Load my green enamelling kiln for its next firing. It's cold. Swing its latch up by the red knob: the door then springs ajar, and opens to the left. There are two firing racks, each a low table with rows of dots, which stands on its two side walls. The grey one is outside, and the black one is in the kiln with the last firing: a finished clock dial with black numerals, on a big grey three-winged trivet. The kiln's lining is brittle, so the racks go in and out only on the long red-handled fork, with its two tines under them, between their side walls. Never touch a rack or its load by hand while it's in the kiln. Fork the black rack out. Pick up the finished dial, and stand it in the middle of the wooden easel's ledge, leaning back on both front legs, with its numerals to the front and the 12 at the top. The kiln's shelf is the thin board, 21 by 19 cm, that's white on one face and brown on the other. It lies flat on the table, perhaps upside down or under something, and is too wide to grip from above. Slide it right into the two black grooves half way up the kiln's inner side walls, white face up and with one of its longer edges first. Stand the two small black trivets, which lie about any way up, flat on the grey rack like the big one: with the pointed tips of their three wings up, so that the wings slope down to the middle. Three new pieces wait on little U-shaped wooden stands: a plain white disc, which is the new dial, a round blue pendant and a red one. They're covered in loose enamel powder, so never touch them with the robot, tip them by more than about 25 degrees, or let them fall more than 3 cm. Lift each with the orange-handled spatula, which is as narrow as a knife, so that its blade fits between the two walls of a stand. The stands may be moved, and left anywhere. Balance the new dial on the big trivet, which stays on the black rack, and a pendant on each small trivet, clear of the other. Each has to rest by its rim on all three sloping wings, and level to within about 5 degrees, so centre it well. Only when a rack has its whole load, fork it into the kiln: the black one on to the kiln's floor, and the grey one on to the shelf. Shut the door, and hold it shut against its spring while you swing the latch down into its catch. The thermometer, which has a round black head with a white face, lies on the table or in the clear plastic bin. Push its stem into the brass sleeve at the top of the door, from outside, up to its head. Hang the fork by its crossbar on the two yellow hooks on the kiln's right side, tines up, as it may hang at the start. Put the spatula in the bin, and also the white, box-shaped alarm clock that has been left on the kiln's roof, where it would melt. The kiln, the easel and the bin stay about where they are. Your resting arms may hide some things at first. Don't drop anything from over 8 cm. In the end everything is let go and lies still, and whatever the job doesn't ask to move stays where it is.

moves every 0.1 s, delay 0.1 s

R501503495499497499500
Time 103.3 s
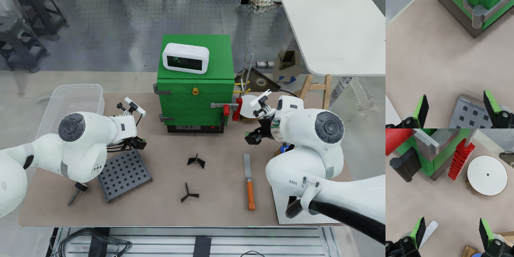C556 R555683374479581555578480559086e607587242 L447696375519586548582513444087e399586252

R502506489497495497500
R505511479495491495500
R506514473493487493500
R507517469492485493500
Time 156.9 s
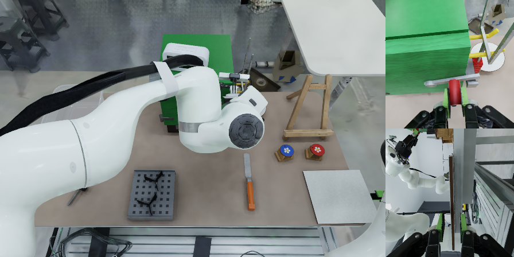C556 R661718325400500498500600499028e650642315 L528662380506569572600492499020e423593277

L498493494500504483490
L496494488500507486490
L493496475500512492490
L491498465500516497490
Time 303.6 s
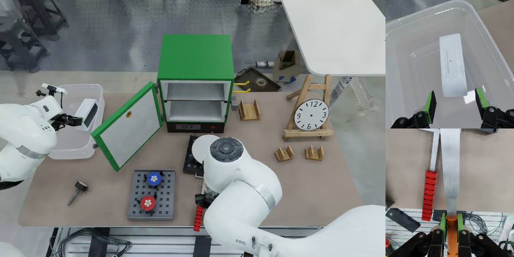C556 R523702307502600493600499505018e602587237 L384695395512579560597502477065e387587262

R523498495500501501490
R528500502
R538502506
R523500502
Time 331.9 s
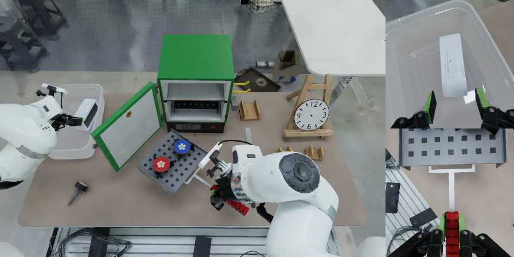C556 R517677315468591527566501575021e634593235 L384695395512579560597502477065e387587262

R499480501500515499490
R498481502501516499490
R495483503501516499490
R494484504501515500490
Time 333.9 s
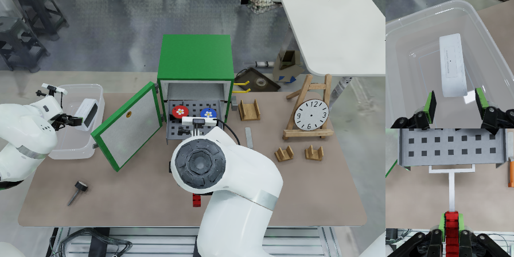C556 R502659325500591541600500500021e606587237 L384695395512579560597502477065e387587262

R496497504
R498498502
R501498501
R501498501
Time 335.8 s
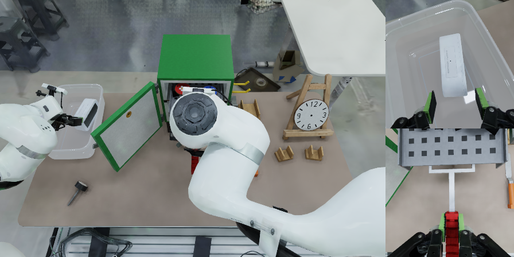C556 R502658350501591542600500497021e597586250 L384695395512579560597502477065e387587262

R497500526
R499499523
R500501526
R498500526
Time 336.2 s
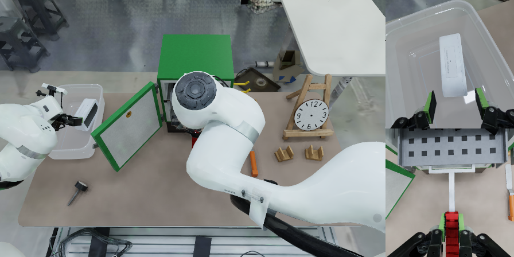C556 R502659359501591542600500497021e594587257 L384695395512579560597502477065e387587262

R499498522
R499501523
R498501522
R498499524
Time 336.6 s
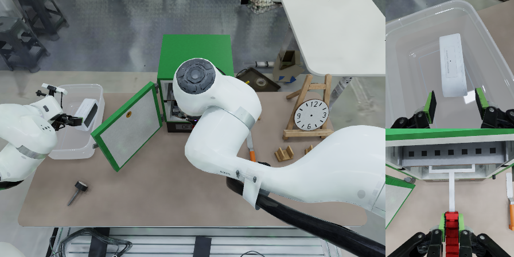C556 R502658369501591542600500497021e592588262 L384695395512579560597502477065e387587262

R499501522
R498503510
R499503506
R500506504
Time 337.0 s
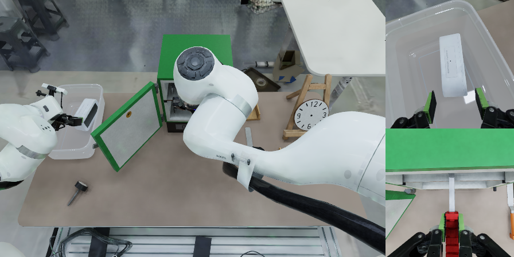C556 R502659375501591542600500497021e590589267 L384695395512579560597502477065e387587262

R499508502
R498510499
R499510499
R499508492
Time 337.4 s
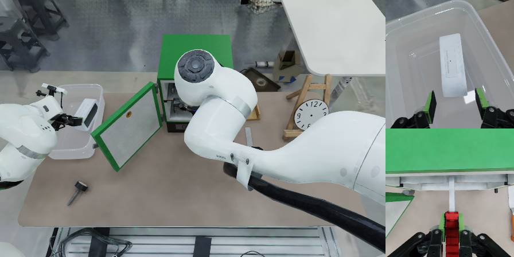C556 R502662376501591542600500497021e590589267 L384695395512579560597502477065e387587262

R499505487
R499502474
R500501466
R500502461
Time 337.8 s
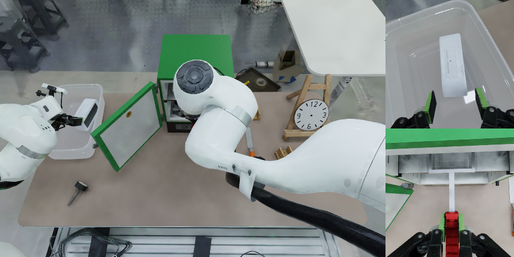C556 R502663367501591542600500498021e592588262 L384695395512579560597502477065e387587262

R500502462
R501503470
R500502470
R500502467
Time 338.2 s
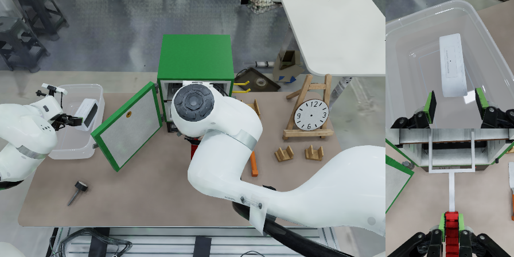C556 R502663354501591542600500498021e596587253 L384695395512579560597502477065e387587262

R500502467
R501502467
R501502470
R500502470
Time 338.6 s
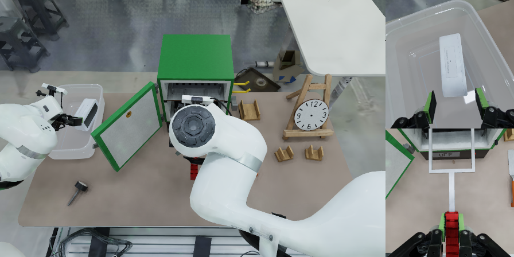C556 R501663341501591542600500498021e599586247 L384695395512579560597502477065e387587262

R501501482
R501502487
R500503488
R500502483
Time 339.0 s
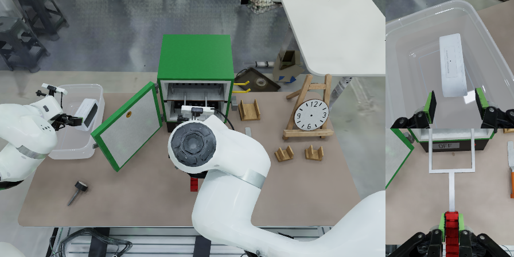C556 R501663335501591542600500498021e601587243 L384695395512579560597502477065e387587262

R501500485
R501501490
R500502494
R500502493
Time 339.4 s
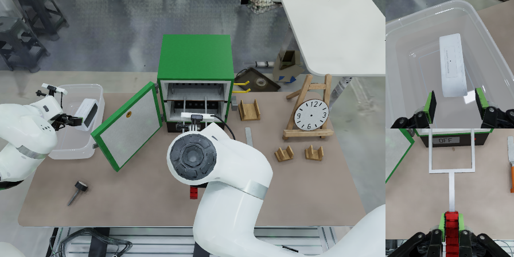C556 R501663331501591542600500498021e603587240 L384695395512579560597502477065e387587262

R500501491
R500501489
R501501491
R501502495
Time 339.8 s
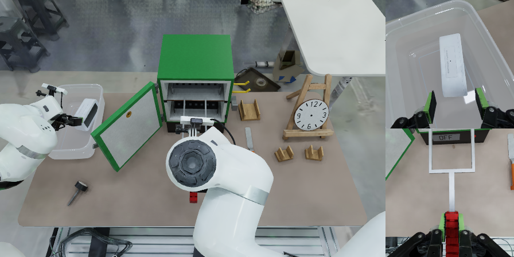C556 R501663328501591542600500498021e603587239 L384695395512579560597502477065e387587262

R500502498
R500502498
R499501498
R499501498
hold
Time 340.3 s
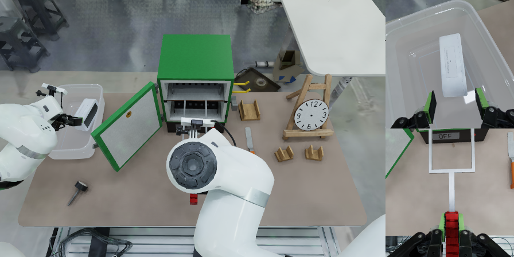C556 R501663327501591542600500497021e604587239 L384695395512579560597502477065e387587262

hold
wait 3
R505501499498497500490 L503497498499503499471
R510502497497494500490 L505495496499506499471
R519503495496488501490 L509490492498512498474
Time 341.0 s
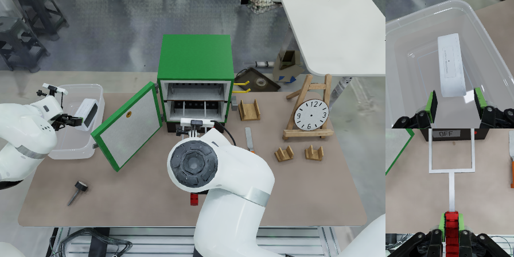C556 R503664327500592539600500501021e606587238 L385695394515579559596501473053e386587260

R523503493496484502490 L511488488498515497483
R525508493495482502490 L513486486497517497492
R524511496495481502490 L512485487498518497500
R520517499496481503490 L513486487497518497500
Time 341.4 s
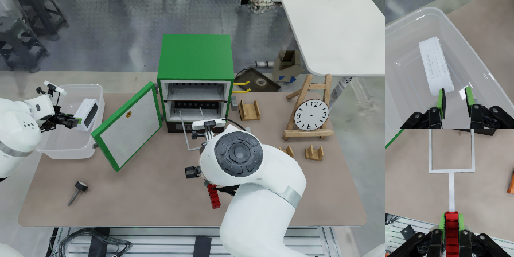C556 R512666324489594531596502527021e615589233 L391689389531580551587497451035e381588253

R519519501497482503490 L513486488497518497500
R517524503498482503490 L514486487497518497500
R515526506499481504490 L514486488497517497500
R513528511500482504490 L512487488498516497500
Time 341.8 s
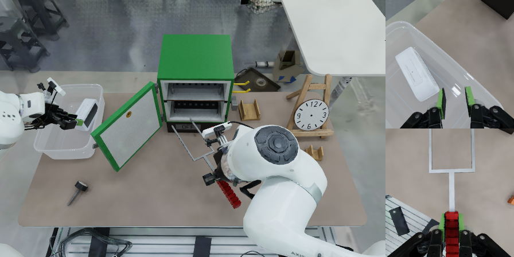C556 R520676325478595524585507552021e622590235 L397684384546580537571491430035e378589250

R512530512501483503490 L511487489498515497500
R507522509501488503490 L508491492498511498500
R504523511502490503490 L506492493498510499500
R504526513503489502490 L508492492498511499500
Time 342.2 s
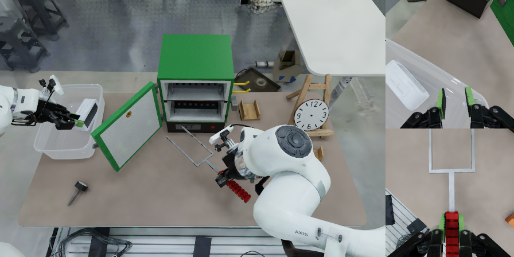C556 R524686330470593520573508568021e623589240 L401679380554580526557488419035e376589250

R506532516503488502490 L508491491498512498500
R503519511502493501490 L503494496499507499500
R500516510503495501490 L504496496499507499500
R499521512504492501490 L507495493498510499500
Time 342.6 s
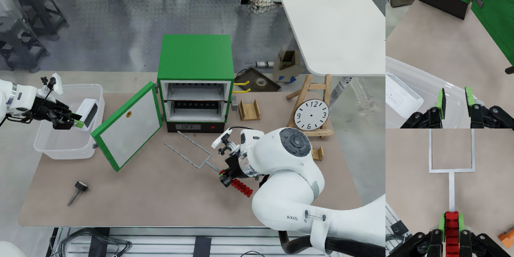C556 R525695335467592519563506577021e619588248 L404677377559579518545486412035e376589251

R503534519504491501490 L508491492497511498500
R502523515503494500490 L503493496499507499500
R497517512503495501490 L507492493499510498500
R498520513503493501490 L511489489498515498500
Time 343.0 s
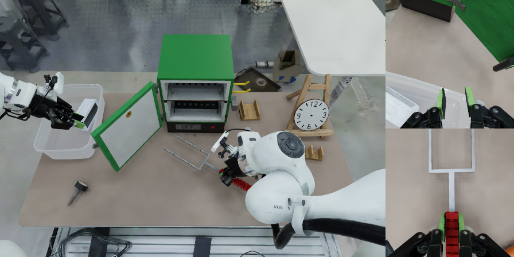C556 R526706341465592520555503583021e612587257 L407674373562578507532483407035e377589255

R501526513502495500490 L513484488496518498500
R499520508 L512485489497518498500
R496509500 L512487487497518497500
R501511500 L512486488497517497500
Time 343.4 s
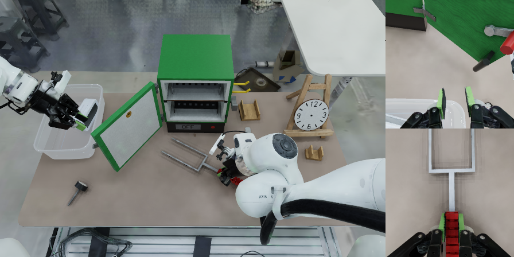C556 R526714344464591520551502586021e606587263 L413668368564575487505479402035e380588261

R502508501 L512486488497518497500
R499502500 L513485489497518497500
L511486488497518497500
L511485488497517498500
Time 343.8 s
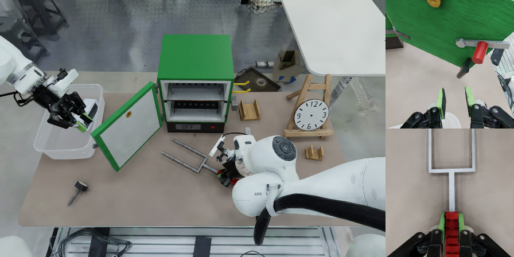C556 R526717344464591520551501586021e604587264 L418662362561572467478475406035e387588269

L511486489497516498500
L510487491498515498500
L506491493498511498500
L505492494499508499500
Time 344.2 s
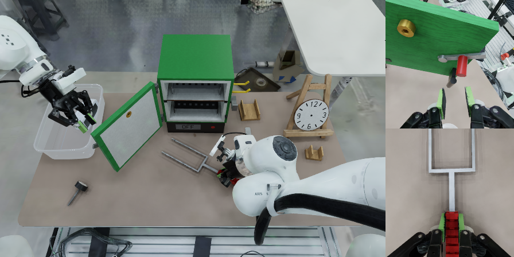C556 R526716344464591520551501586021e605587264 L423657358554569452458473413035e395589275

L504494495499507498500
L503494495499507499500
L503496496498506500500
L503495497499505499500
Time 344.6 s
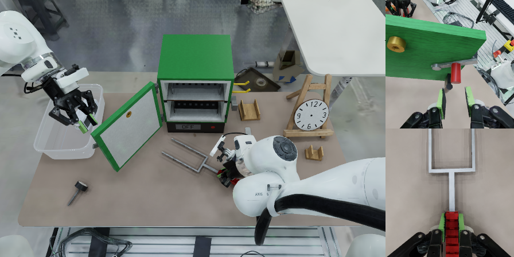C556 R526716344464591520551501586021e605587264 L424655355550568446449472418035e399590278

L503495497499505499500
L503495497499505499500
L503497497499504500500
L501498499
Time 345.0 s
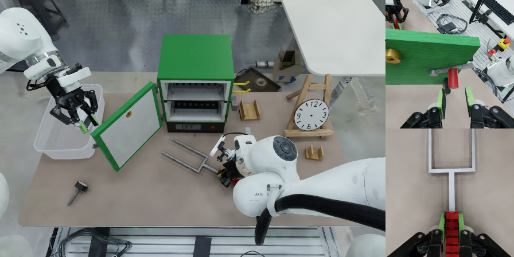C556 R526716344464591520551501586021e605587264 L426653354547566442443472422035e402590280

hold
hold
hold
hold
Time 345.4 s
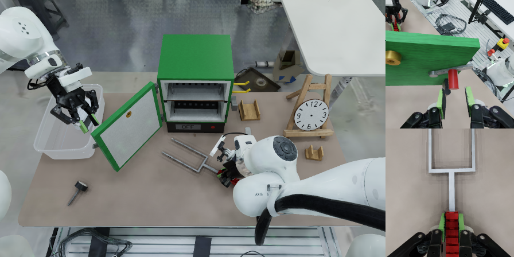C556 R526716344464591520551501586021e605587264 L426653354547566442443472422035e402590280

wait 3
R500500500501500500518
R500500500501500500518
R500500500500500500518
R501502499499500500511
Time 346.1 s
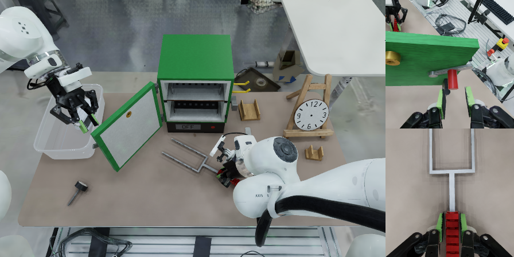C556 R526716344464591521551501586037e605587264 L426653354547566442443472422035e402590280

hold
hold
hold
hold
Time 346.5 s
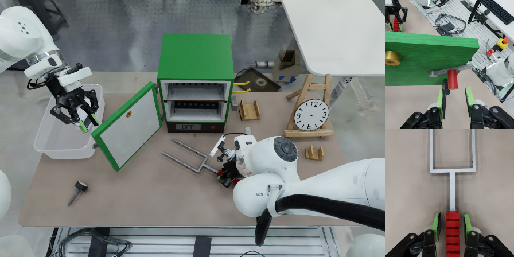C556 R526716344464591520552501586039e605587264 L426653354547566442443472422035e402590280

hold
hold
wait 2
R501499500499500497500
R502498499497500494500
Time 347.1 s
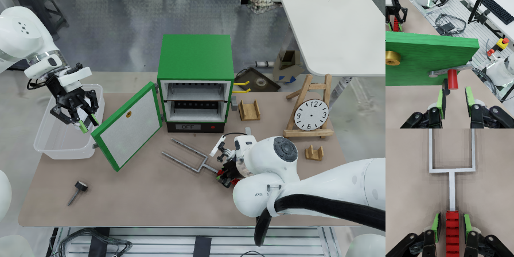C556 R526717344465591520551501586039e605587264 L426653354547566442443472422035e402590280

R504496498494500489500
R506495498492500486500
R507494498491500484500
R506494499491500483500
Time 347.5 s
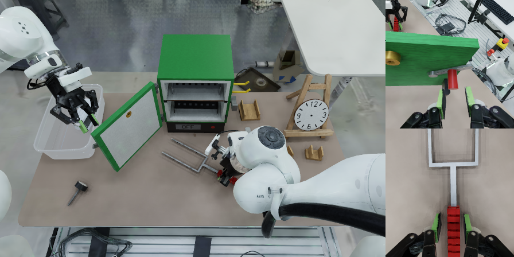C556 R528715342481598509551501586039e602587263 L426653354547566442443472422035e402590280

R506495499491500483500
R506496499492500483500
R506497500492500483500
R506497500491501483500
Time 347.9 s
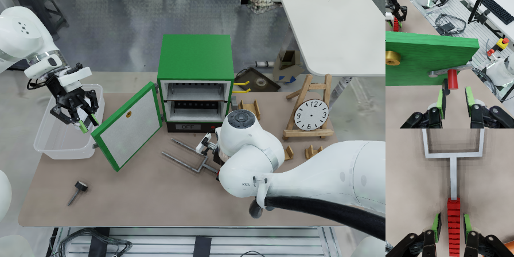C556 R531714341505600496551501586039e594588267 L426653354547566442443472422035e402590280

R505497500491501483500
R504498500491500483500
R504498499491500483500
R504497501491500483500
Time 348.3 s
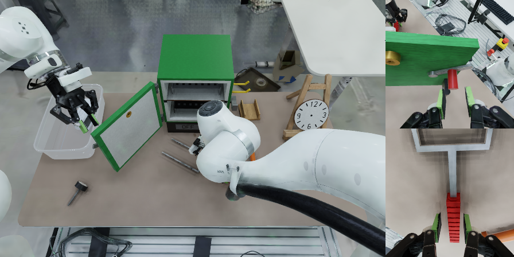C556 R532714340529594482551501586039e582592273 L426653354547566442443472422035e402590280

R505497501492500484500
R504497501493500485500
R503497501495500489500
R502497501496500492500
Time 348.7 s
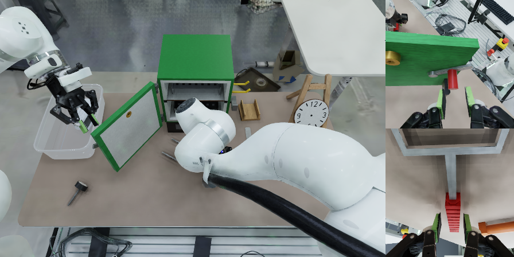C556 R533714339546584472551500586039e571598278 L426653354547566442443472422035e402590280

R503497501498500497500
R503497501
R502498501
R502498500
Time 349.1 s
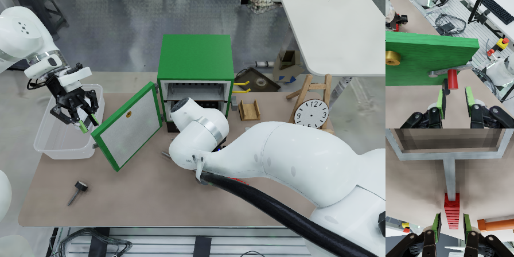C556 R534713339548582471551501586039e569600280 L426653354547566442443472422035e402590280

hold
hold
hold
hold
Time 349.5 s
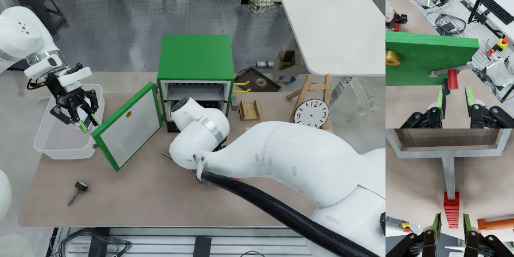C556 R534713340549582471551501586039e569600280 L426653354547566442443472422035e402590280

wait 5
R502504499
R505507498500500499500
R506509498
R505509498
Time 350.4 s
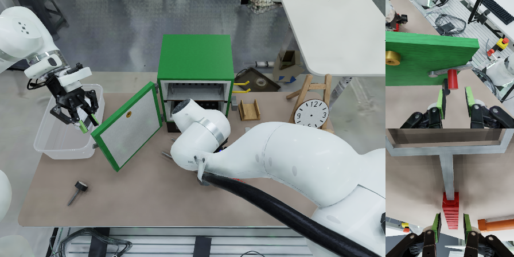C556 R536715339550582471551500586039e569600280 L426653354547566442443472422035e402590280

R502505499501500500460
R500502500501500500460
R499499500500500500463
R499500500500500500473
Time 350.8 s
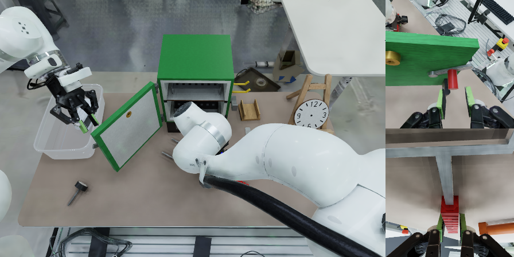C556 R536716338550582471551500586021e569599279 L426653354547566442443472422035e402590280

R500500500500500500478
R500500500500500500478
R500500500500500500478
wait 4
R500492500
R500484500
R500478500
R500478500
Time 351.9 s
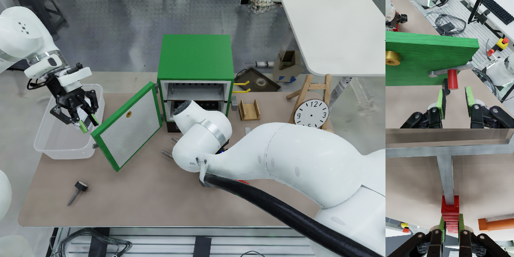C556 R536711338549582471551500586021e570599279 L426653354547566442443472422035e402590280

R501489500
R500496501
hold
hold
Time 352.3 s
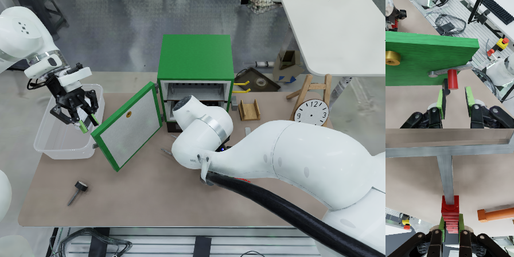C556 R536709338549582471551500586021e572598278 L426653354547566442443472422035e402590280

R500498501
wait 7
R502497501501500503490
R505495503501499506490
R510490505503497511490
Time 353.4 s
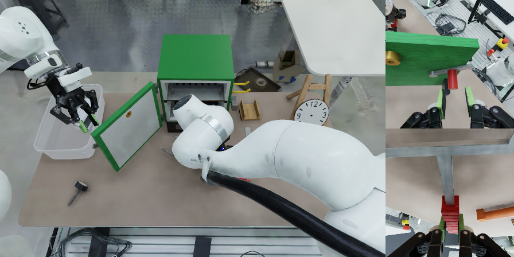C556 R537707339547584472550501587021e576596276 L426653354547566442443472422035e402590280

R513488506504496514490
R513486506505496517490
R514485506505496518490
R513487509505496518490
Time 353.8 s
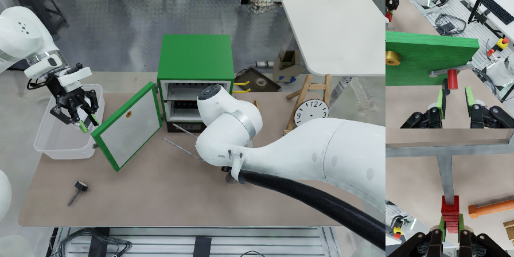C556 R542701342527594481544506590021e591590269 L426653354547566442443472422035e402590280

R512487509505495518490
R511488511505495518490
R511488512505496518490
R511488514504496518490
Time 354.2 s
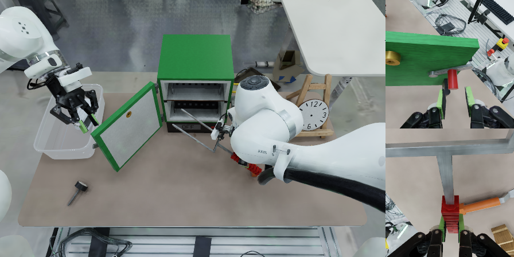C556 R548695347504599489535509593021e607587261 L426653354547566442443472422035e402590280

R509489515504496518490
R508489518505496518490
R509489519505496518490
R509489520505496518490
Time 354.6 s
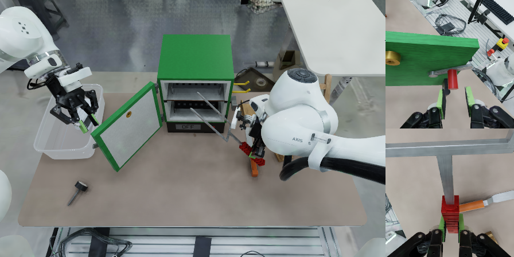C556 R552690354479598496526510596021e617587256 L426653354547566442443472422035e402590280

R508488521505496518490
R505489522505496518490
R504489524504496518490
R503488528504496518490
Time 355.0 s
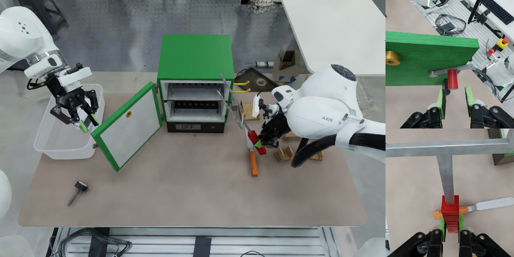C556 R556685362455589500517509598021e623588257 L426653354547566442443472422035e402590280

R501487531505496518490
R499488532505496518490
R498489532505496518490
R497491536504496517490
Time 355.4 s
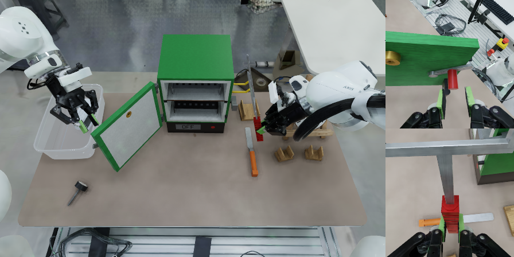C556 R557680374434575502509505600021e619589264 L426653354547566442443472422035e402590280

R495493538504496515490
R495496530503498509490
R493500525502499505490
R494502520501500505490
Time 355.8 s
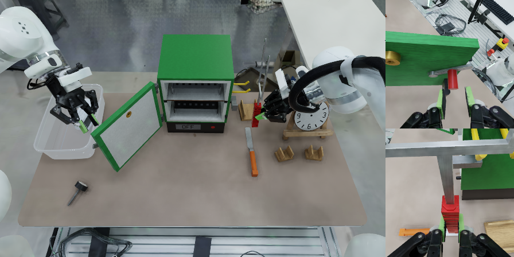C556 R555679385423564501504502600021e600590275 L426653354547566442443472422035e402590280

R497501523502500505490e462513523
R496500519501500503490e486510517
R497497514501500503490
R500499510
